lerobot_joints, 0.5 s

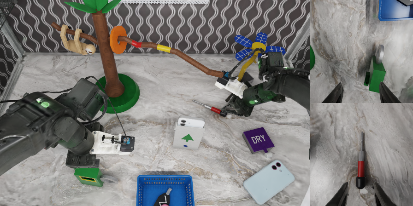R joints -2 117 84 -40 -30 -58, 447 -242 62, 27 48 -83, 87 -50 0, 40. L joints -31 81 68 -65 4 60, 236 147 146, 13 -15 -98, -99 2 -13, 55. Camera 0 4 714, 57 0 -82, 0 -100 1
{"right_j1.pos": -2.3, "right_j2.pos": 117.2, "right_j3.pos": 84.4, "right_j4.pos": -40.2, "right_j5.pos": -29.6, "right_j6.pos": -58.3, "right_grip.pos": 43, "left_j1.pos": -31.3, "left_j2.pos": 81.1, "left_j3.pos": 67.5, "left_j4.pos": -64.6, "left_j5.pos": 3.8, "left_j6.pos": 59.9, "left_grip.pos": 59}

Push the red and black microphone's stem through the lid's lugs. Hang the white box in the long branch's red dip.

{"right_j1.pos": -2.3, "right_j2.pos": 117.2, "right_j3.pos": 84.4, "right_j4.pos": -40.2, "right_j5.pos": -29.6, "right_j6.pos": -58.3, "right_grip.pos": 43, "left_j1.pos": -35.9, "left_j2.pos": 83.7, "left_j3.pos": 68.4, "left_j4.pos": -72.7, "left_j5.pos": -0.9, "left_j6.pos": 62.7, "left_grip.pos": 60}
